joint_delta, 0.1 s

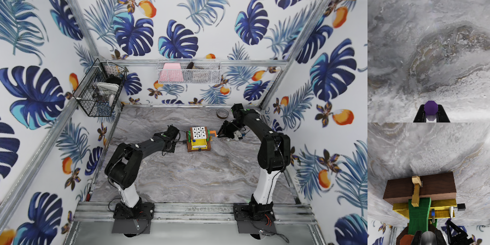R joints 8 114 96 -62 -31 107, 401 -164 123, 6 53 -84, -99 12 0, 15. L joints -29 100 62 -31 -14 -19, 350 159 51, 40 6 -91, -10 -99 -11, 12. Camera -137 54 907, 63 0 -78, 1 -100 0

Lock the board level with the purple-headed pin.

R500500500500500500485 L495459473588513370488
